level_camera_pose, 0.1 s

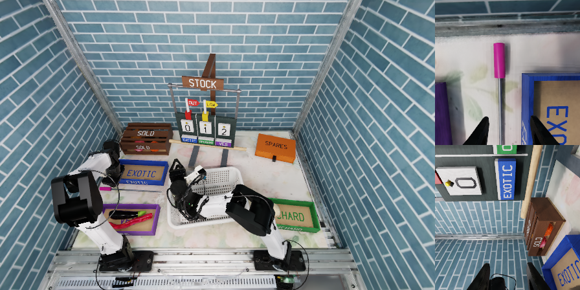R -173 684 464, -24 1 97, 1 100 -1, 40. L -501 818 455, -35 93 7, 4 -6 100, 46. Camera 893, 0 76 64, 100 -1 0
R457671366476501597501600499040 L375704364465593507504494600046

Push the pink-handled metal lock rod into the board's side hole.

L374709361465594502505499600046
